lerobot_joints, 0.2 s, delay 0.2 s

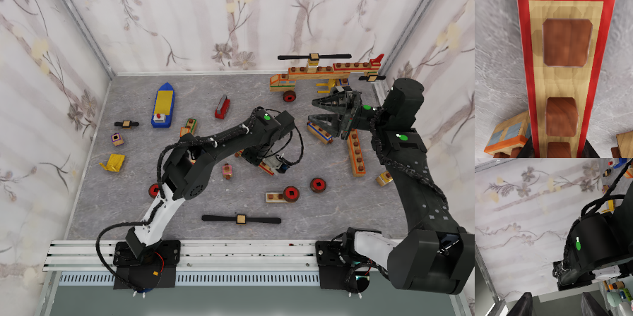R joints -3 67 54 1 -82 93, 280 -162 348, 22 97 -4, -26 2 -96, 42. L joints -53 135 114 -70 -13 74, 319 -22 43, 20 15 -97, -82 57 -7, 31. Camera -127 9 879, 47 2 -88, 1 -100 -2
{"right_j1.pos": -3.0, "right_j2.pos": 67.1, "right_j3.pos": 54.3, "right_j4.pos": 0.7, "right_j5.pos": -81.8, "right_j6.pos": 93.0, "right_grip.pos": 44, "left_j1.pos": -52.7, "left_j2.pos": 134.6, "left_j3.pos": 114.3, "left_j4.pos": -69.5, "left_j5.pos": -13.2, "left_j6.pos": 73.9, "left_grip.pos": 32}

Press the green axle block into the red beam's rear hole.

{"right_j1.pos": -3.0, "right_j2.pos": 67.2, "right_j3.pos": 54.3, "right_j4.pos": 0.7, "right_j5.pos": -81.8, "right_j6.pos": 93.0, "right_grip.pos": 44, "left_j1.pos": -52.9, "left_j2.pos": 135.3, "left_j3.pos": 113.2, "left_j4.pos": -72.8, "left_j5.pos": -14.2, "left_j6.pos": 73.9, "left_grip.pos": 0}
